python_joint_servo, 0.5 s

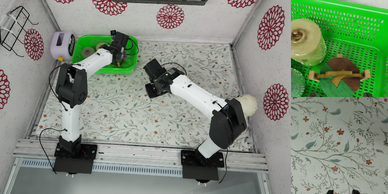R joints 43 92 76 -52 2 17, 275 -56 157, 31 21 -93, 44 -90 -6, 21. L joints -23 123 99 -29 -28 -28, 533 164 137, 69 22 -69, 27 -96 -4, 50. Camera -164 -44 912, 48 3 -88, 6 -100 0
right.servo_j([0.747, 1.613, 1.323, -0.906, 0.034, 0.296])
right.gripper.move(0.021)
left.servo_j([-0.398, 2.151, 1.737, -0.506, -0.493, -0.491])
left.gripper.move(0.050)

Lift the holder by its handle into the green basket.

left.servo_j([-0.499, 1.940, 1.813, -0.807, -0.564, -0.600])
left.gripper.move(0.051)
